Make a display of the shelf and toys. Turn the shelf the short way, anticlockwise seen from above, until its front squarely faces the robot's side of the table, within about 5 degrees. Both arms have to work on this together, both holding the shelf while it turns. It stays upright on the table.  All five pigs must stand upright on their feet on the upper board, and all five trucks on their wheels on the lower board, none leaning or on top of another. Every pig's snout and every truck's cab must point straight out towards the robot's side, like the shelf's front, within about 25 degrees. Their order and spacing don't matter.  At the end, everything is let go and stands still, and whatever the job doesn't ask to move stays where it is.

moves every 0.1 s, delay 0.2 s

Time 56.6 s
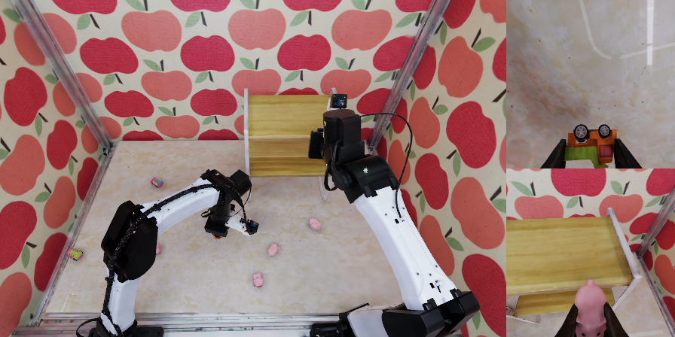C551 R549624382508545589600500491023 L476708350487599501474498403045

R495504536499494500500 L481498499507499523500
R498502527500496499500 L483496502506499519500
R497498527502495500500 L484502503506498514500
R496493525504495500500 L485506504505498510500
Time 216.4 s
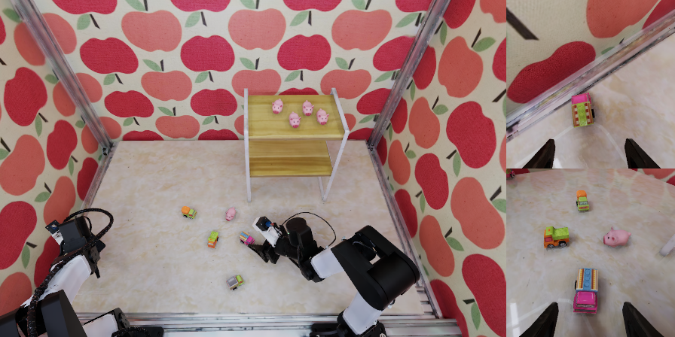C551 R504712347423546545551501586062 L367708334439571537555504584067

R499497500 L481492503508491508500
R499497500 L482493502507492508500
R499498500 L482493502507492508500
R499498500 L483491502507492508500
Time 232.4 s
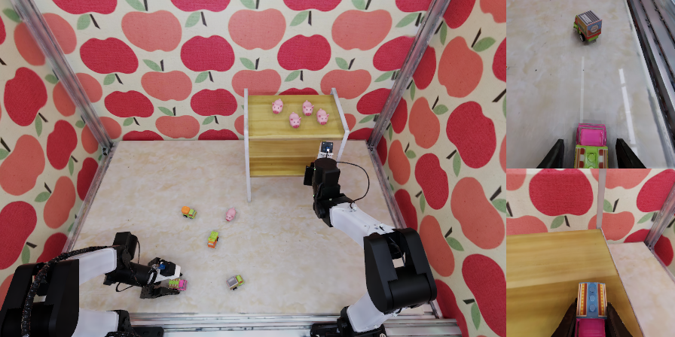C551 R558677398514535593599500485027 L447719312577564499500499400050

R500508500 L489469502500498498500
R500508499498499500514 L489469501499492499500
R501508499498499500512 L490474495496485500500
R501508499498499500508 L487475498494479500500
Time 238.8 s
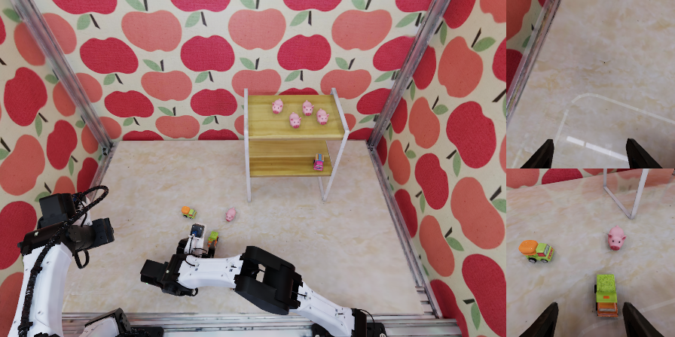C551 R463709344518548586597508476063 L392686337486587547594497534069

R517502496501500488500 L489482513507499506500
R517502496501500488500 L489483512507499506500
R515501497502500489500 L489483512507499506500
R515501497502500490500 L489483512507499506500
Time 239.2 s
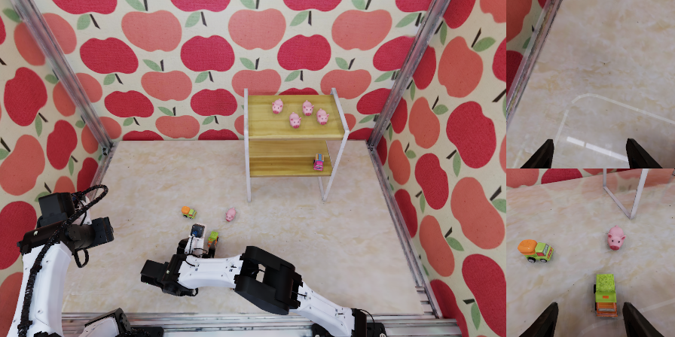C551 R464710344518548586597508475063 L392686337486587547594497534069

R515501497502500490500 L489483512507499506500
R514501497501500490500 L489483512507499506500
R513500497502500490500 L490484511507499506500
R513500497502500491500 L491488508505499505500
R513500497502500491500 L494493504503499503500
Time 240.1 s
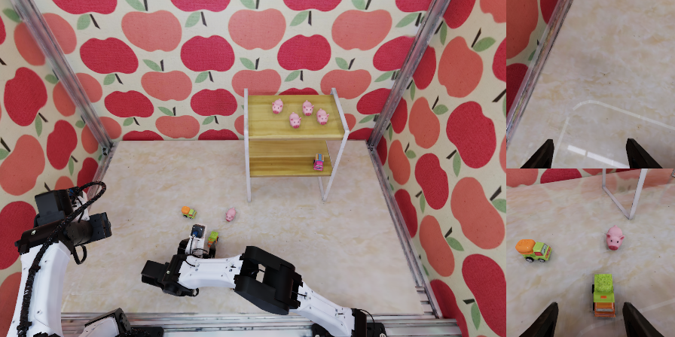C551 R464710344519547586597506476063 L390682340484584552594498533069

R510501497501500493500 L497498500
R510501497501500493500 L497498500
R509500498501500493500 L497498500
R509501498501500493500 L497498500
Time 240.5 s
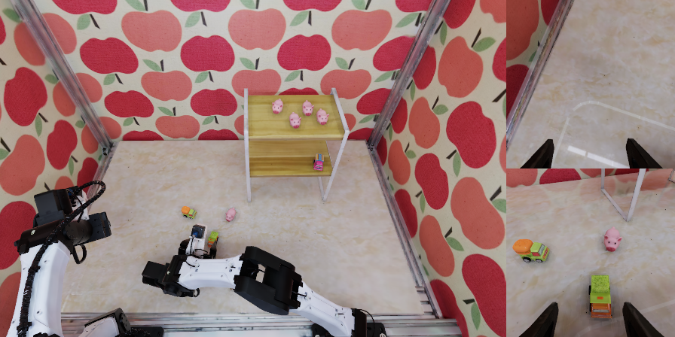C551 R465710344519547586597505476063 L390682340484584552594498533069

R509501498501500493500 L497498500
R509501498501500493500 L497499500
R509501498501500493500 L497499500
R509501498501500493500
R508501498500500494500
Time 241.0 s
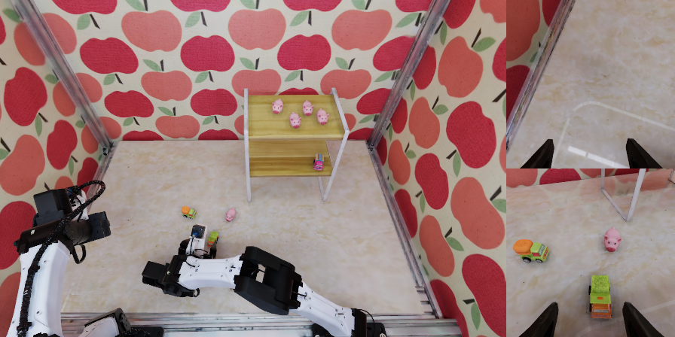C551 R465710344520546587597504476063 L390682340483583552594498533069

R506502498500500496500
R504503498
R503503499
R502502499
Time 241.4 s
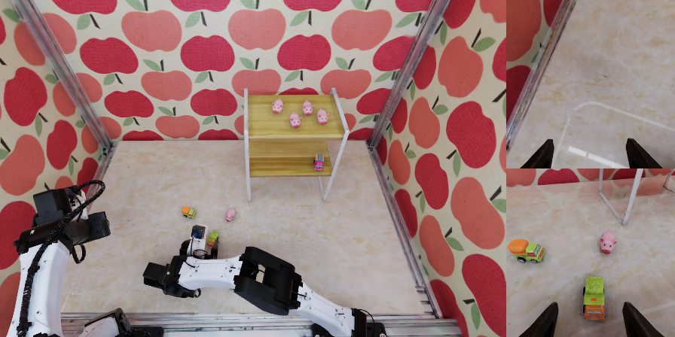C551 R467709343521545587597501476063 L390682340483583552594499534069

R502501499
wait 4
R503509504500501499495
R504518509500502500495
R505524513500502500491
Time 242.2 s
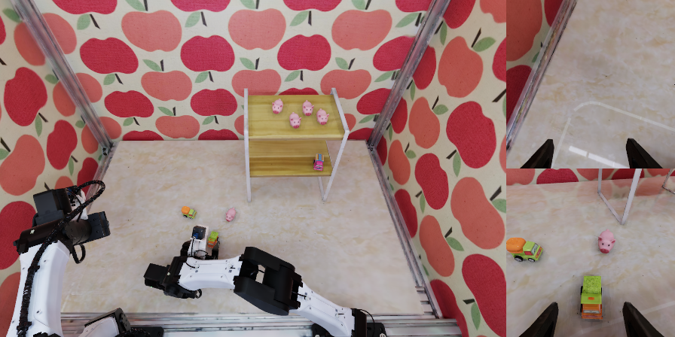C551 R467710343522545587597500476062 L389682340482583552594499534069

R505528514500501501491
R504524517500501501492
R501519517
R497511513
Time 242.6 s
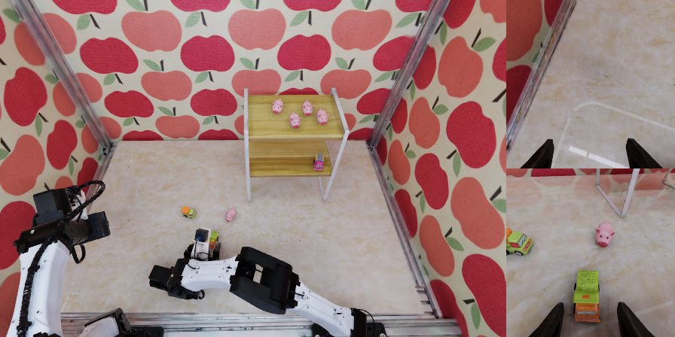C551 R470718345524544586597497475050 L389682340482583552594499534069

R497506509
R497503506500500502495
R499502505500500501495
R500502505500500501491
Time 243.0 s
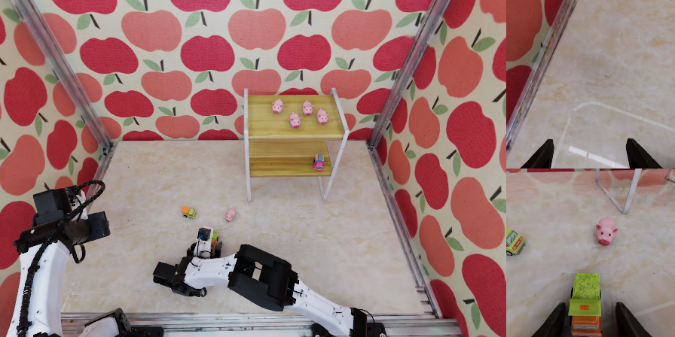C551 R470720347523544586597498475048 L389682340482583552594499534069

R500502505500500500491
R500501505500500501491
R499500505500500501491
R499500505500501501491
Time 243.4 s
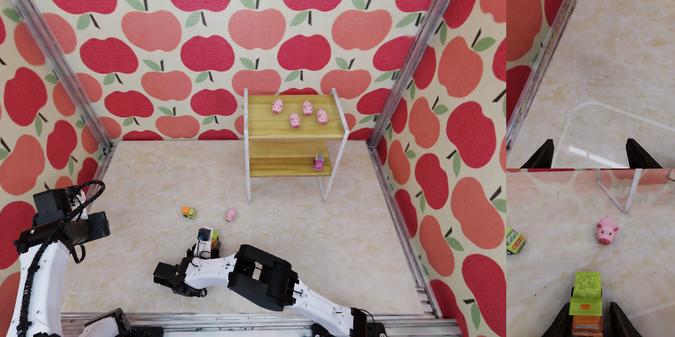C551 R470721347523544587597499475036 L389682340482583552594499534069

R499500505500501501491
R499499505500501501491
R498499505500500501495
R498499505500500501495
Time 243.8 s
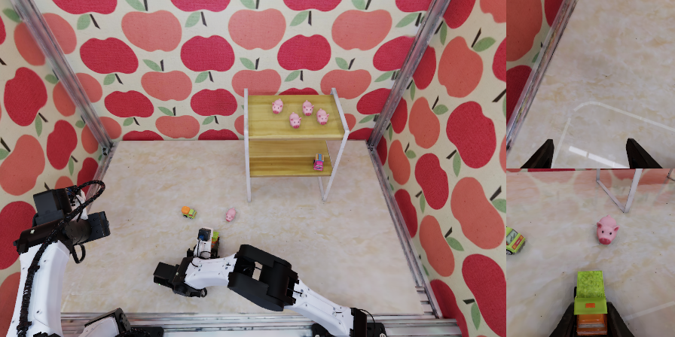C551 R470721347523544587597499475029 L389682340482583552594499534069

R498499505500501501495
R499500505500501501506
R498485506
R498471505500499501500
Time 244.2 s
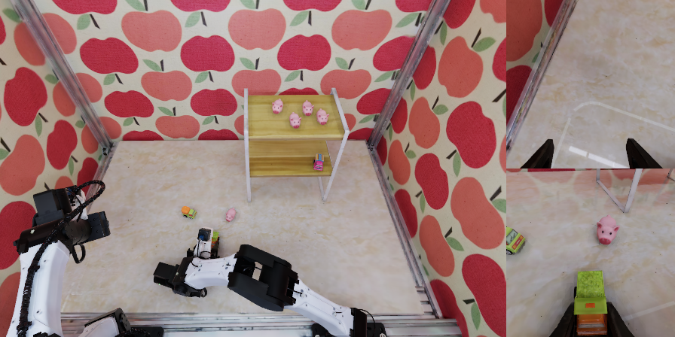C551 R470721347523544587597499475029 L389682340482583552594499534069

R510454508501498501500
R520437511502496503500
R536431516503496504500
R542435521504495506500
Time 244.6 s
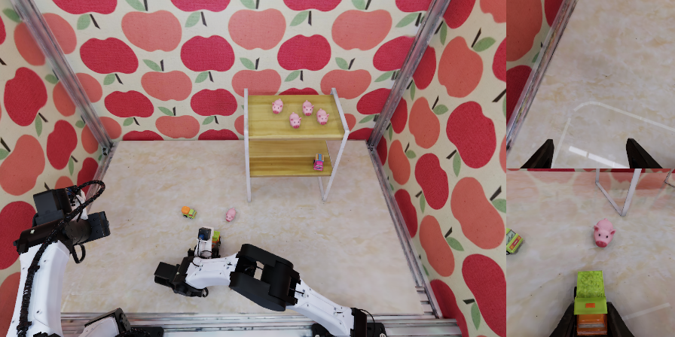C551 R474715346524544586597493477029 L389682340482583552594499534069

R539451521504495506500
R533463518504494505500
R525467517504494506500
R524468516503493506500
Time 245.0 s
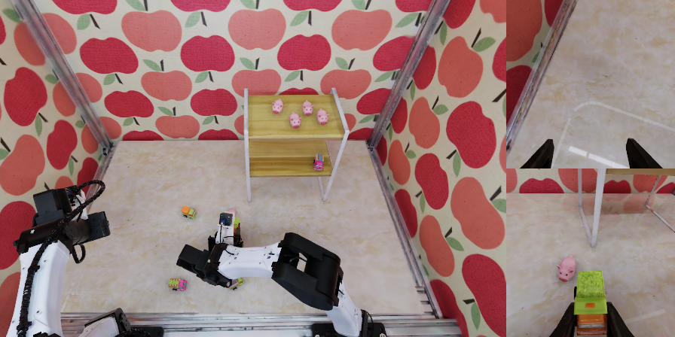C551 R490701350522543588598494479029 L389682340482583552594499534069

R524466517503493507500
R524466516502493508500
R523466516502492508500
R523467515502491508500
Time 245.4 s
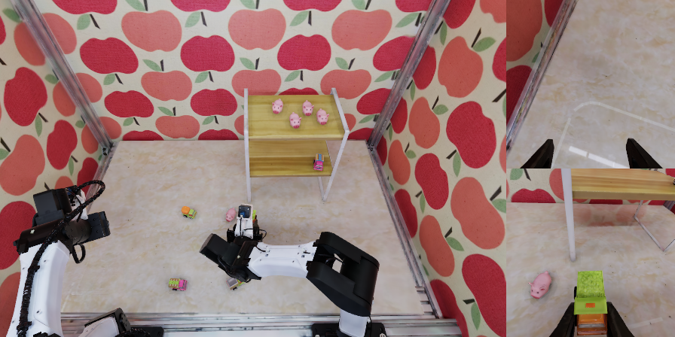C551 R503695353520540589598492481029 L389682340482583552594499534069

R523468515503491507500
R523468515503490507500
R522468515503490507500
R522467515504490507500
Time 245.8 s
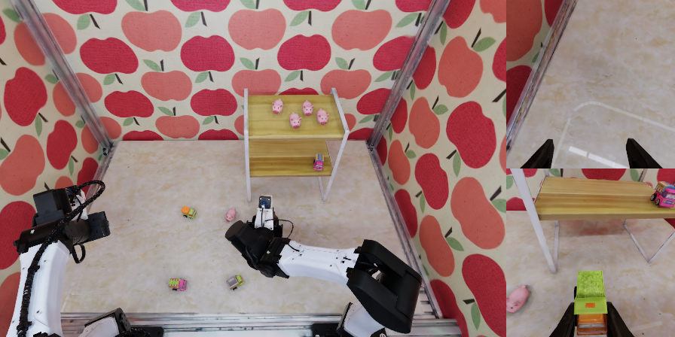C551 R518687357518540590598493484029 L389682340482583552594499534069

R522466515504489507500
R522466515504488507500
R522465515505488506500
R521465516506487506500
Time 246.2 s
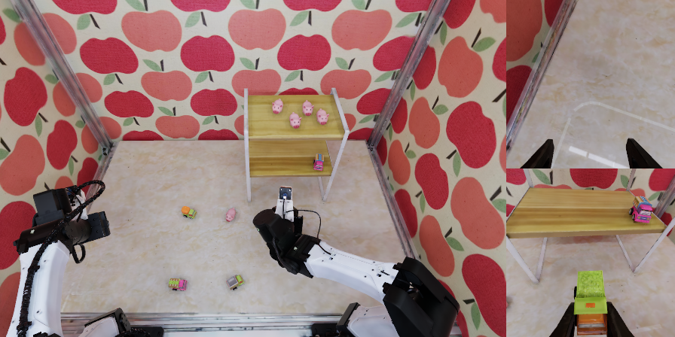C551 R531681360516541590599494486029 L389682340482583552594499534069

R520466517506486506500
R518466518506486506500
R505470514507487505500
R498474518507486505500
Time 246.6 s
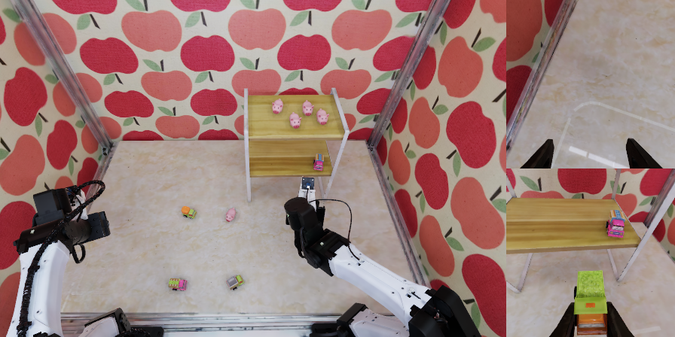C551 R545676364513541590599495488029 L389682340482583552594499534069

R495476521507487504500
R499474525508489505500
R496470525510490505500
R490465525512490506500
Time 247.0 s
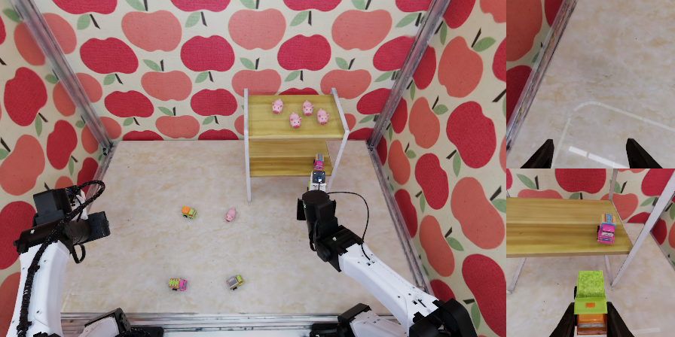C551 R549677367510544589599494492029 L389682340482583552594499534069

R486461526514490507500
R485460526515491507500
R486460525515492507500
R487460524515493506500
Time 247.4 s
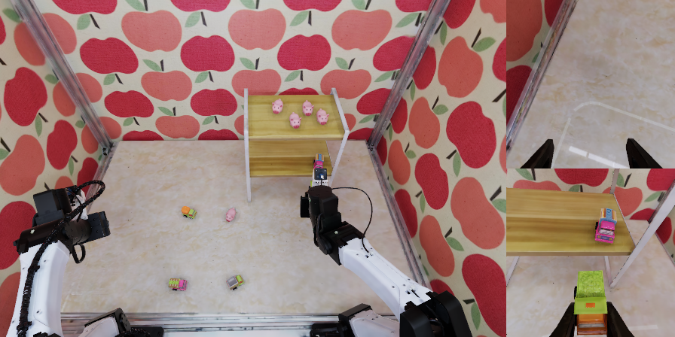C551 R550679370507547588600494495029 L389682340482583552594499534069

R488459525515494506500
R488459524515494506500
R489459521515494506500
R489459518515494506500
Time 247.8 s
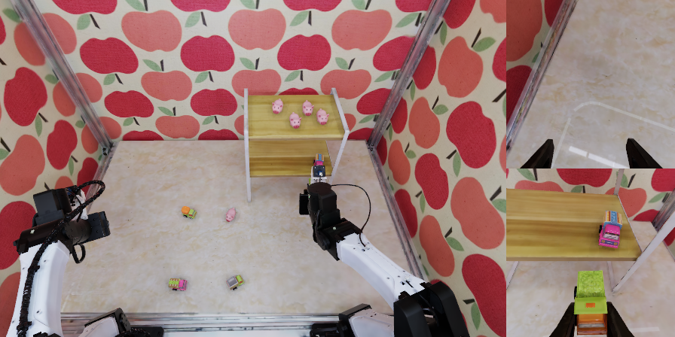C551 R550680373506547588600494496029 L389682340482583552594499534069

R489458516515494506500
R489459516514495506500
R490460515514495506500
R490460515514495506500
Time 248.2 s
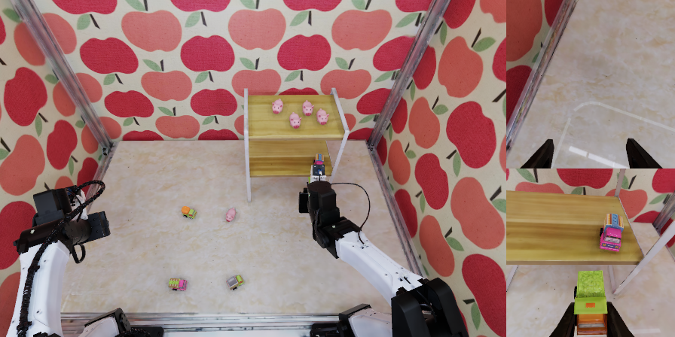C551 R550680374506547588600494496029 L389682340482583552594499534069

R490461515514495506500
R490461515514495506500
R490461515514495506500
R490461515514495506500
R490461515514495506500
R491464513513495505500
R493472510510496504500
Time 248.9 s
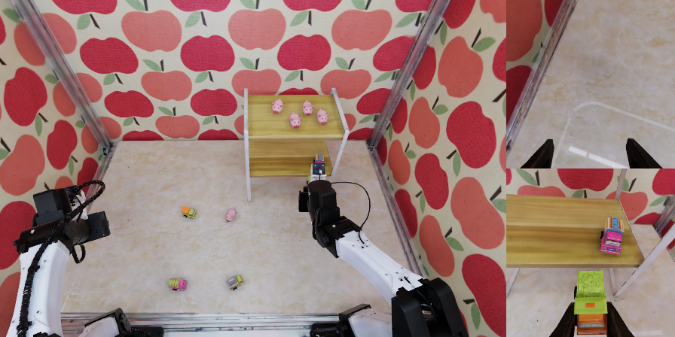C551 R549678375505545589600496497029 L389682340482583552594499534069

R495481505507497503500
R497486503505498502500
R498487503505499502500
R498487503505499501500
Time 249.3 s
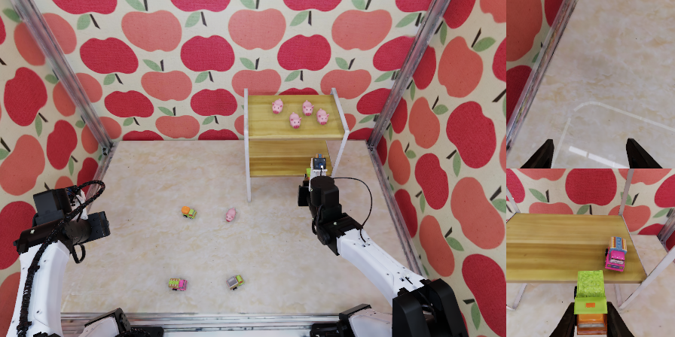C551 R548673377501540592600499500029 L389682340482583552594499534069

R498487503505499501500
R498487503505499501500
R499487503505500502500
R498487503505500502500
R498487503505500502500
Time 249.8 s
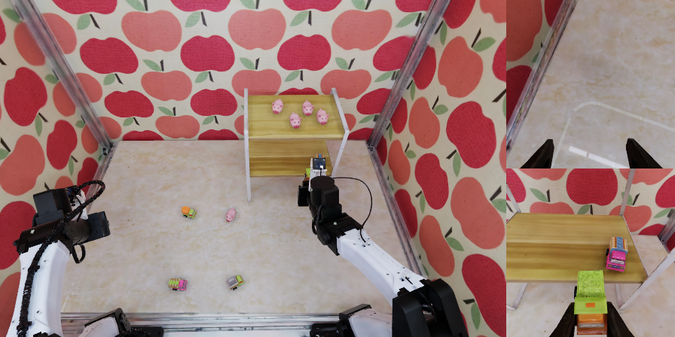C551 R547673377500540592600498500029 L389682340482583552594499534069

R499487503505500502500
R498487503505500502500
R498487503505500502500
R499487503505500502500
R499487503505500502500
R498487503505500502500
R498487503505500502500
R498487503505500502500
R498487503505500502500
R498487503505500502500
R499488502505500502500
R499491501504500501500
R499494500
R500496499
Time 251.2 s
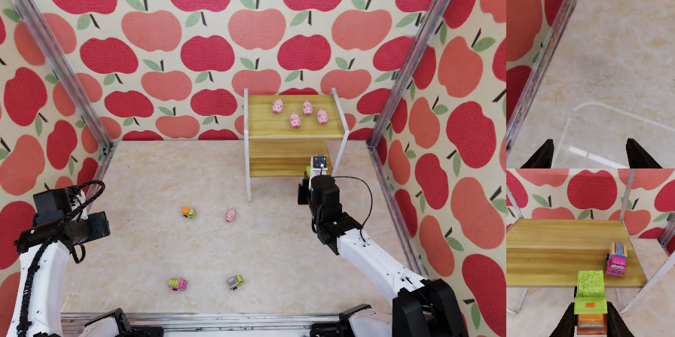C551 R547671378500538593600499500029 L389682340482583552594499534069

R500497499
R500497499
R500498499
R499499510
R498501520
R497507532
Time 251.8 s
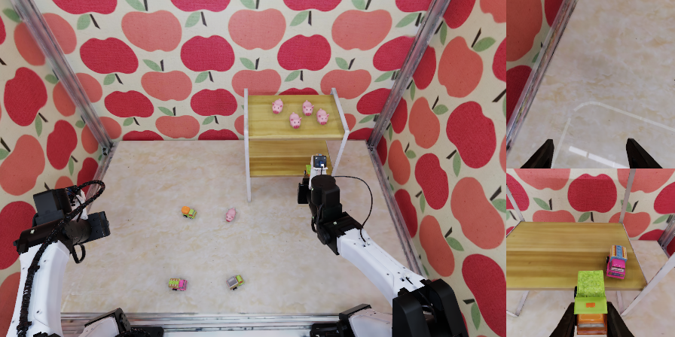C551 R547670378500536593600500500029 L389682340482583552594499534069

R498514537
R499516535
R499513531
R499509526
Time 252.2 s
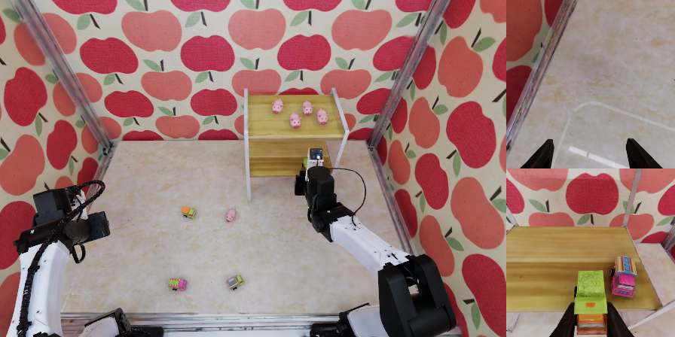C551 R546674389501537593600500499029 L389682340482583552594499534069

R499507523
R499508517
R500511513
R500509507
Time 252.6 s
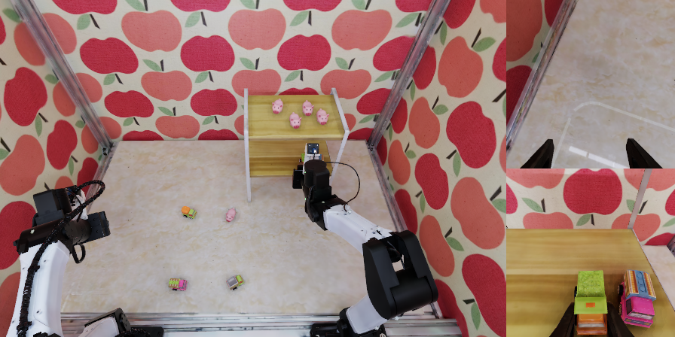C551 R546677396501536593600500499029 L389682340482583552594499534069

R500506504
R500503502500499500514
R500503501499499500511
R500504501499499499506
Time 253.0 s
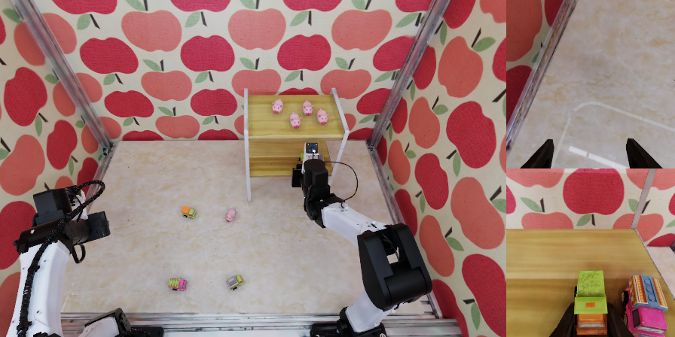C551 R546678398500536593600500499031 L389682340482583552594499534069

R501505501
R501506500
R501506500
R501506500
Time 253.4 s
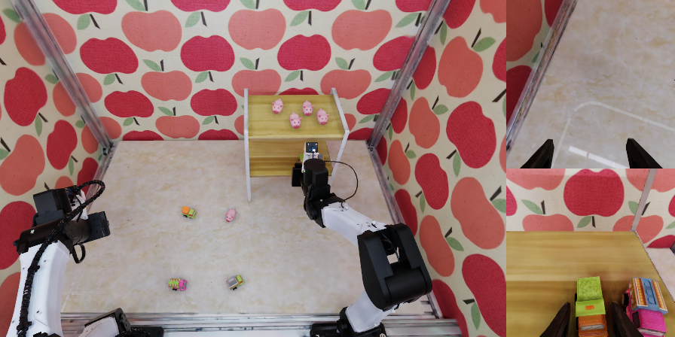C551 R546678398500535594600500500039 L389682340482583552594499534069

R501506500
R501503486
R500501471
R500500467
R501498458498501500500
R499500455496503500500
R501507448494504499500
R503512460493505499500
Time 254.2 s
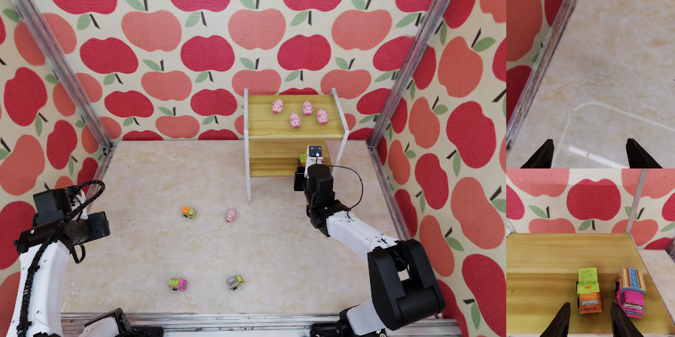C551 R546672389499532595600501501039 L389682340482583552594499534069

R495519464492506499506
R486527466491508499506
R479531462491508499500
R478532469492510499505
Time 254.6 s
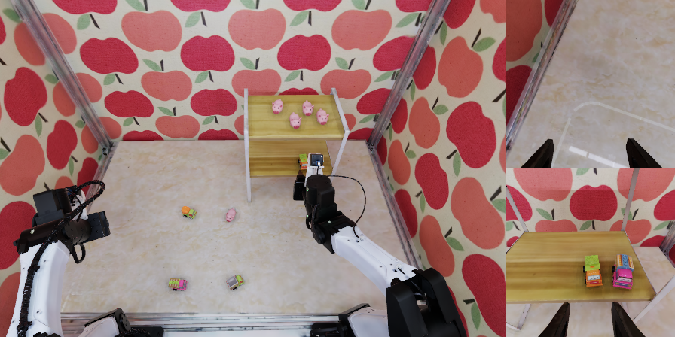C551 R543670380500531595600502499043 L389682340482583552594499534069

R479531479493512498505
R477534487493513498500
R487528492494511497500
R486520495497511499505
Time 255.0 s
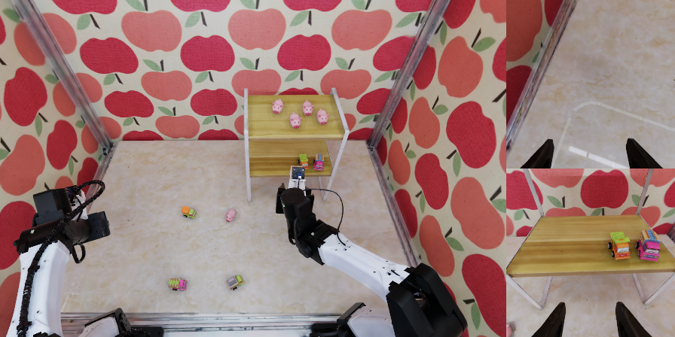C551 R529678372503537593600501496049 L389682340482583552594499534069

R482516496498511499505
R472520497498511499500
R480520495497509498500
R485521494497510498506
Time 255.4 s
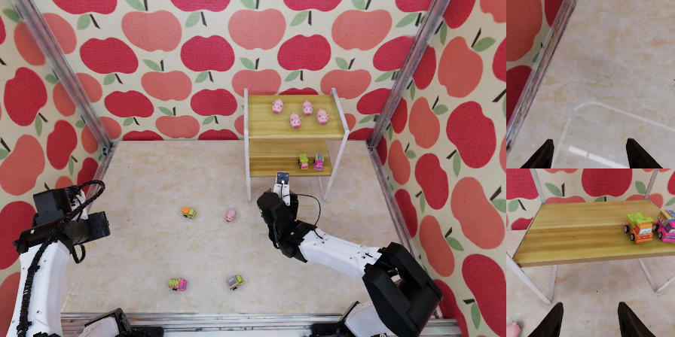C551 R521682372508539592600502491053 L389682340482583552594499534069

R484520495497510497506
R475523496497510497500
R482521493497508496500
R484522492497509496505
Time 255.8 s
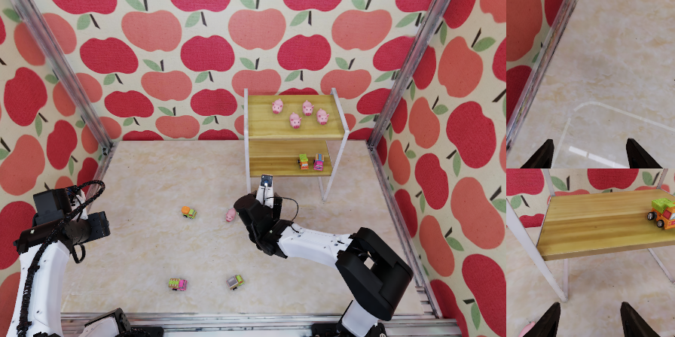C551 R509687372512540591599504486058 L389682340482583552594499534069

R484522493497510495505
R476525495497510495500
R485523492496508494500
R488524490496508493500
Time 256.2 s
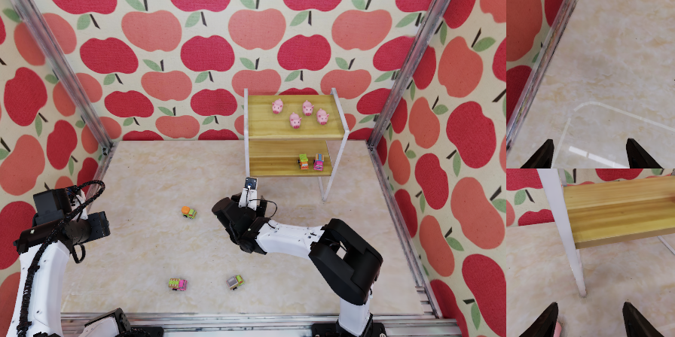C551 R498691373515541590598506481063 L389682340482583552594499534069

R487523491496509493500
R478526493497510493500
R488524490497508491500
R495526488497508490500
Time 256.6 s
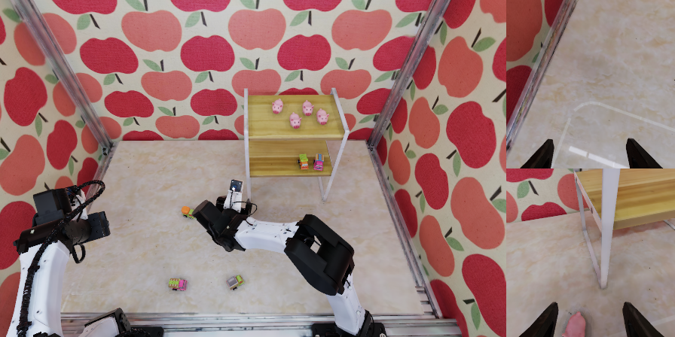C551 R487696374518544588597508476063 L389682340482583552594499534069

R501525489497508490500
R497523491498507491500
R498523490498506490500
R504517488498505489500
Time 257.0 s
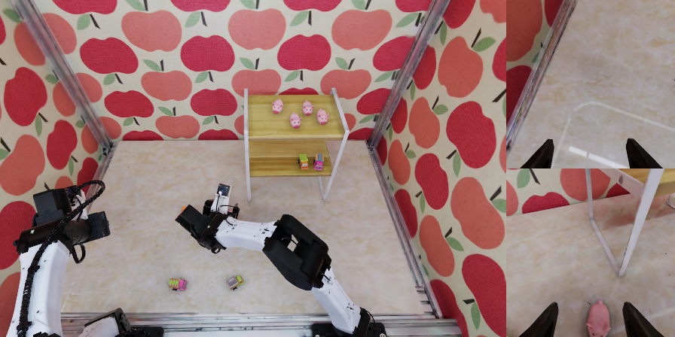C551 R480702373522546586596508472063 L389682340482583552594499534069

R509516490499504489500
R514515491499504489500
R515516492500503490500
R514517492500503490500
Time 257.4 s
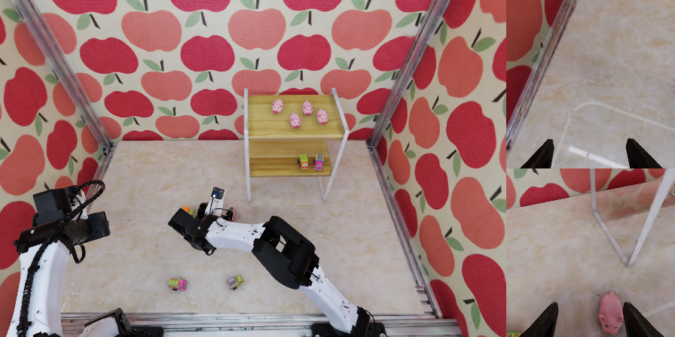C551 R477706373524547585595507469063 L389682340482583552594499534069

R513516492500502490500
R513517492500502490500
R512518492500502490500
R513517492500502490500
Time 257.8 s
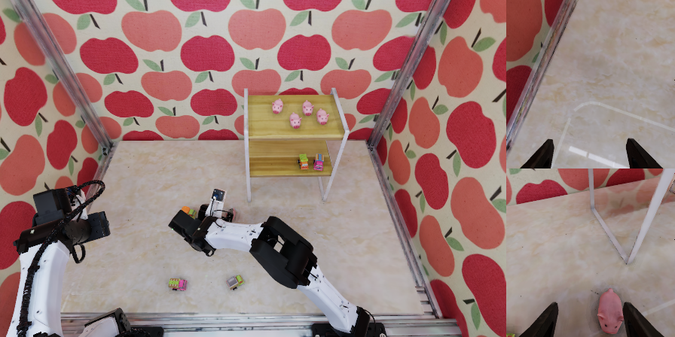C551 R477709373524547585595507469063 L389682340482583552594499534069

R513514492500502490500
R513511492500502490500
R513509492500502490500
R513509492500502490500
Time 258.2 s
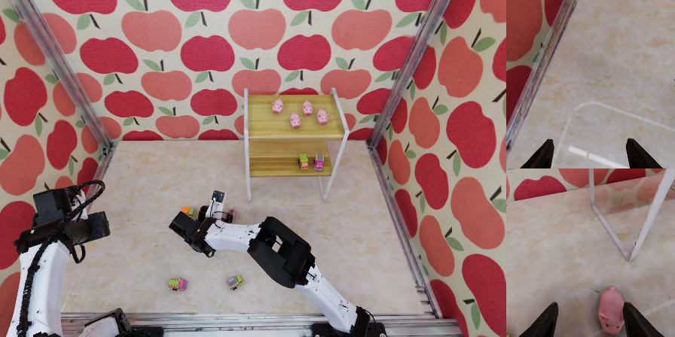C551 R477710373525547584595507469063 L389682340482583552594499534069

R513509492500502490500
R513508492500502490500
R513508492500502490500
R512508492500501491500
R511506492500501492500
R511506492499501492500
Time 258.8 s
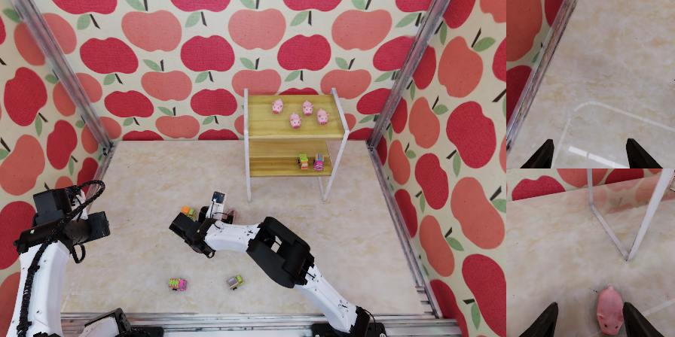C551 R477711373526547585595506468063 L389682340482583552594499534069

R511506492499501492500
R511506493499501492500
R511506493499501492500
R511506492499501492500
R511506493499501492500
R511506493499501492500
R511506493499501492500
R511506493499501492500
R511506493499501492500
R510506493499501492500
R509507494499500494500
